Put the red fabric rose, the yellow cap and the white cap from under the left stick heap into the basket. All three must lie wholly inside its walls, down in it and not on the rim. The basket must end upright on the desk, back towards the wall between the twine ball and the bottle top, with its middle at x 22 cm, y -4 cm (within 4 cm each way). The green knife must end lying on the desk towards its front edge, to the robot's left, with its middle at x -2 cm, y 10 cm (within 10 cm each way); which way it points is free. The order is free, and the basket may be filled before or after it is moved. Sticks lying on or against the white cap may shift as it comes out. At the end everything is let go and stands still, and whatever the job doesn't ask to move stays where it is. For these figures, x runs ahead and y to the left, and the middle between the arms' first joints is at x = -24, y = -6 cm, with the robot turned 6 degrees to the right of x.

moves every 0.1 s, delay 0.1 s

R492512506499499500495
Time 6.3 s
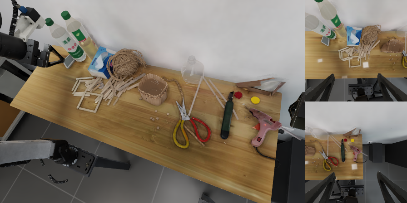C563 R571587277516588545593502464093 L406589338517589541593498464093

R484523512498499500495
R472541521496498501487
R468547527497500500490
R466551532498501499486
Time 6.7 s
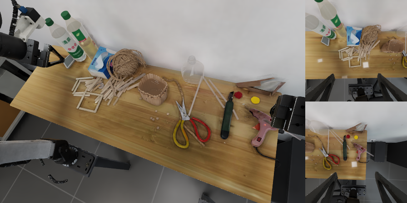C563 R562601281510592539596502471080 L406589338517589541593498464093

R468551535499503498490
R471552538500504498485
R473558539499504499490
R483563534499504499487
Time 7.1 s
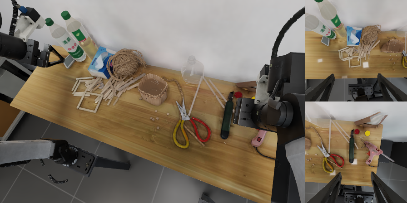C563 R549620290509594533597500474062 L406589338517589541593498464093

R491565529500503500492
R499554521503503499495
R501543516505503499500
R501527513506502498500
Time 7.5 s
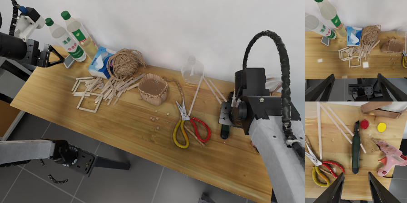C563 R546641294508596528596500473054 L406589338517589541593498464093

R501518512505501498500
R501510510504501499500
R501505507
R501503503
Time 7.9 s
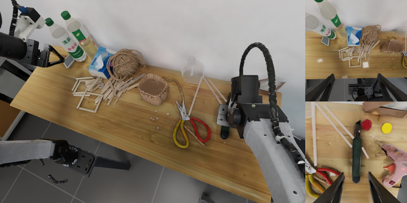C563 R546645297509594532596500472054 L406589338517589541593498464093

R500502501
R500503499
R500503499
R500503498
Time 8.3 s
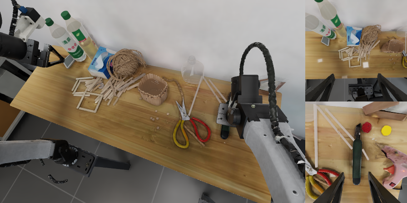C563 R546645298509594534596501472054 L406589338517589541593498464093

R500504498
R500503498
R500503498
R500504498
R500503498
R500504498
R502515500498502499500
R504527502498503499500
R504532501498503499500
R504530501
R504520503
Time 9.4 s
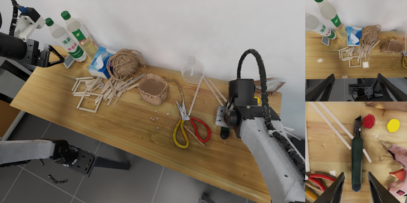C563 R546653297509595531596500472054 L406589338517589541593498464093

R504514505502502499500
R503511504
R503510502
R502509501
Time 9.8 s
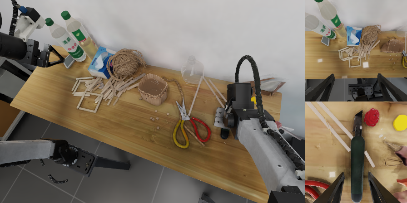C563 R547657298509594532596500471054 L406589338517589541593498464093

R502508499
R502507499499502499491
R502505498499502499491
R502505498499502499482
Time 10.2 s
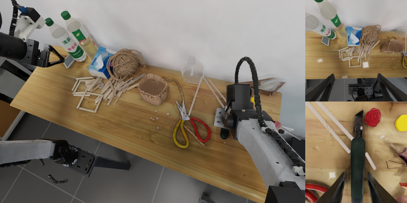C563 R547658299510594533596500471048 L406589338517589541593498464093

R502504497499502500482
R502504496499502500482
R502504497499501500482
R501504497499501500482
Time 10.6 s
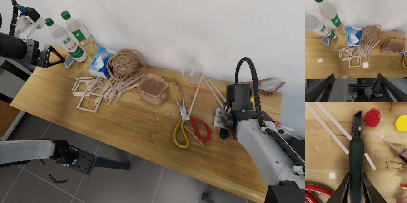C563 R547658299510594533596500471029 L406589338517589541593498464093

R501504497499501500491
R501504497498501500491
R501491496503501499491
R500478495508501499490
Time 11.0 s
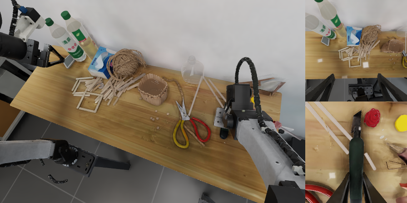C563 R547658299510594534596500471029 L406589338517589541593498464093

R500459494514501498490
R501442498520501498490
R501435500523501497490
R500439498522501497490
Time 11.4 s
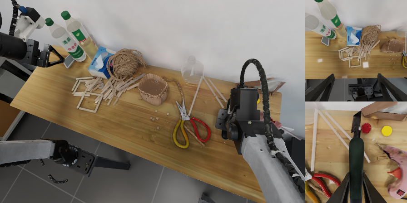C563 R547643298512586550596504471029 L406589338517589541593498464093

R500455496516501498490
R501468496512501499490
R501499497500501500490
R501524497492501501490
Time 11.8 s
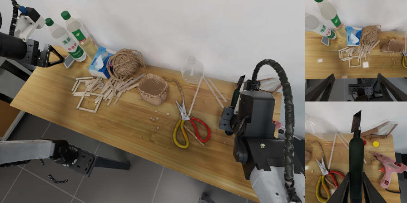C563 R547631297513577562596507472029 L406589338517589541593498464093

R500525498491501501490
R501516498494501500490
R501502500
R501497502
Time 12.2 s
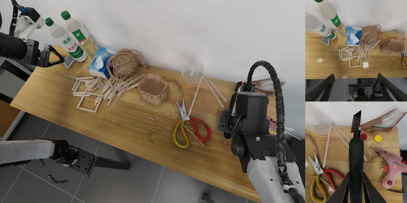C563 R546638296512582555596505472029 L406589338517589541593498464093

R501497502
R501497502
R501497502
R501497502
R501497502
R501497502
R500497502
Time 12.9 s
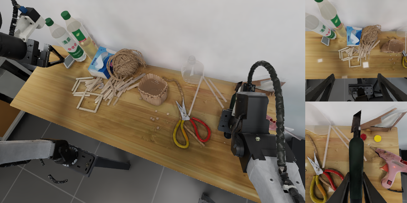C563 R547638296513582555596505471029 L406589338517589541593498464093

R500497502
R500497502
R483494502500494500490
R467490502500488499490
R442485502498480498490
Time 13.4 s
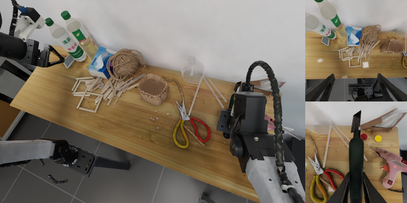C563 R542638296510583555597504476029 L406589338517589541593498464093

R429479502498475497490
R422477502498472497490
R422482500496472496490
R423491499494472495490
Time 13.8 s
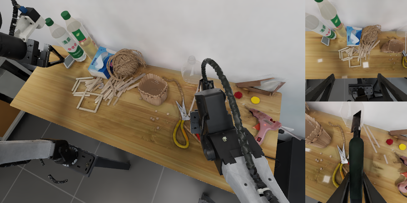C563 R515631297494583556600502507029 L406589338517589541593498464093

R422495498493471494490
R421498498493471494490
R420498499494470494490
R420502499494469494490
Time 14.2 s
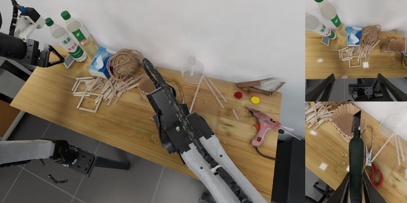C563 R491630298484586549594499534029 L406589338517589541593498464093

R419505498494468495490
R419512497494467495490
R420518496493467495490
R433534495493467495490
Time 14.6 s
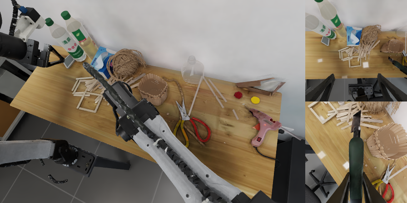C563 R459632300473589537576495565029 L406589338517589541593498464093

R446548495493468495490
R471553494494472496490
R484548497495476498490
R490534498497481500490
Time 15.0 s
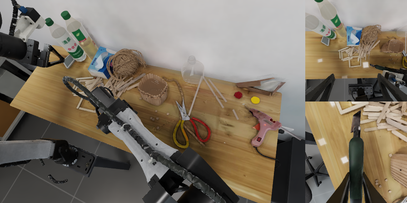C563 R447648298472593523556496583029 L406589338517589541593498464093

R494527498497485501490
R498525497496490500490
R501524496495493499490
R503521496495496499490
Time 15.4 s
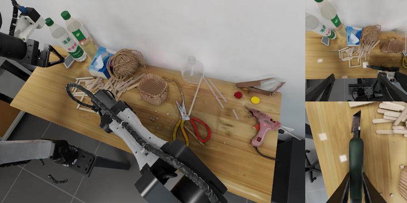C563 R445653298469593521547496588029 L406589338517589541593498464093

R504518496495497499490
R505516496495498499490
R505515496495498499490
R505514496495498499490
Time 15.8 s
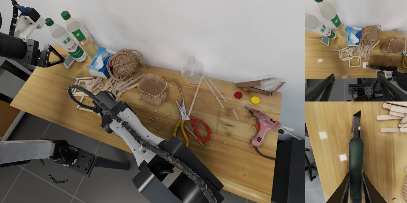C563 R445656298470593519546497589029 L406589338517589541593498464093

R504512496496498499490
R504511496496498500490
R504510496496498500490
R505511496496498500490
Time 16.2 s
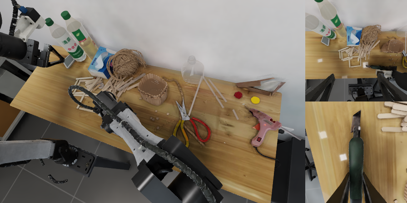C563 R445656298470593519546497589029 L406589338517589541593498464093

R505510496496498500490
R505510496496499500490
R504509496496499500490
R504509497496499500490
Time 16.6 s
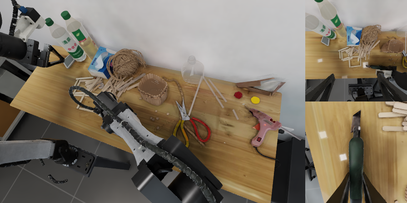C563 R445657298470594519546496589029 L406589338517589541593498464093

R504508497496499500490
R504508497496499500490
R504508497496499500490
R504508497496499500490
R504508496496499500490
R504508497496499499490
R503508496497499499490
R502507496497498499490
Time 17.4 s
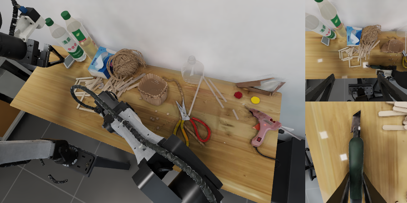C563 R445657298470594518546498589028 L406589338517589541593498464093

R502505496497499499490
R502505497
R503504497
R502504497
R503504497
R503504497
R502504497
R503504497
R503504497
R503504497
R502504497498499499523
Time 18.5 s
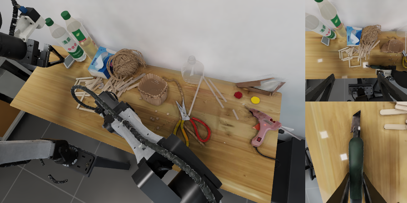C563 R445658298470594517545498589028 L406589338517589541593498464093

R502504497498499499523
R502504497498499499515
R503504497
R503504497
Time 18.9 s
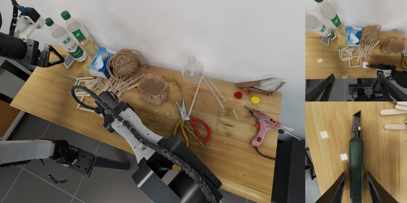C563 R445658298469594517545499589050 L406589338517589541593498464093

R503504497
R503488497
R503471498
R507445499499505500500
R510422501502511502500
R534419499503518502500
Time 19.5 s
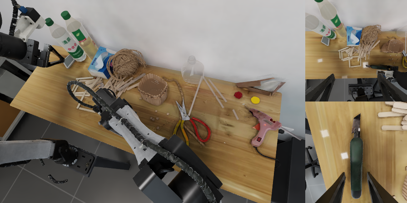C563 R446650297471595515547500588050 L406589338517589541593498464093

R556422500504522502500
R578444500504525501500
R590467500503526500500
R591485500502525499500
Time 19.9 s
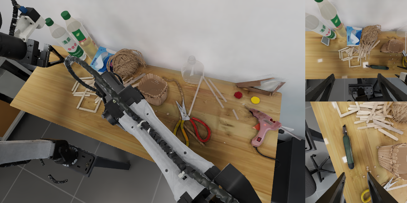C563 R466630298471592526565499576050 L406589338517589541593498464093

R587488503503524500500
R583485509505523501500
R581483514507523502500
R580484519508522502500
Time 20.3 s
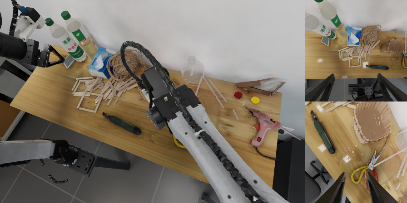C563 R495628300480593532583499555050 L406589338517589541593498464093

R579487521507521501500
R577490524507520501500
R575491526507518501500
R573492527507518502500
